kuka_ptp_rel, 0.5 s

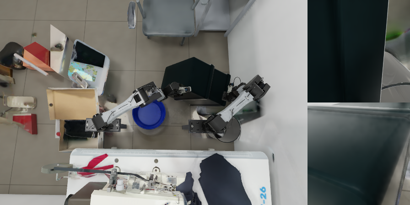R joints 120 170 94 44 8 23, -279 219 533, -29 79 -53, 95 18 -26, 40. L joints 132 174 87 -1 3 -34, -235 588 389, 2 6 -100, 24 97 6, 0. Camera 18 -6 1705, -16 0 -99, -2 100 0

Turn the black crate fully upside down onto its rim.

R: PTP_REL {A1 -2.29, A2 0.84, A3 5.99, A4 -5.78, A5 -2.60, A6 0.44}
R: GRIP(39.4)
L: PTP_REL {A1 -2.85, A2 3.28, A3 6.41, A4 -4.00, A5 -0.77, A6 -2.62}
